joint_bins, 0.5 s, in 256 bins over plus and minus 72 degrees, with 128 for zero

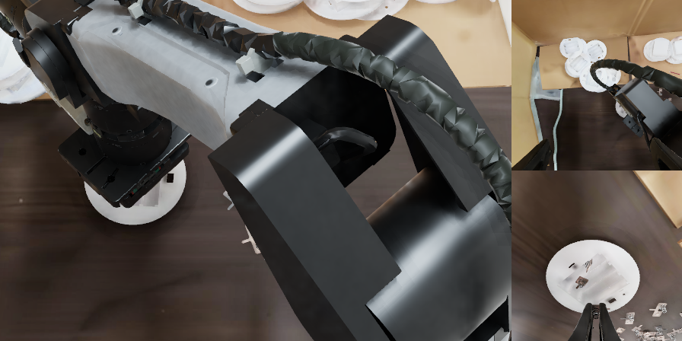R joints 41 112 77 -55 0 -5, 267 83 41, 0 0 -100, 72 -69 0, 9. L joints 12 77 99 -83 5 12, 279 197 324, 50 2 -87, 0 -100 -3, 93. Camera -1 -1 712, 38 -1 -93, 0 -100 1

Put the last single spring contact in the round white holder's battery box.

128 128 128 128 128 127 65 128 128 128 128 128 128 255
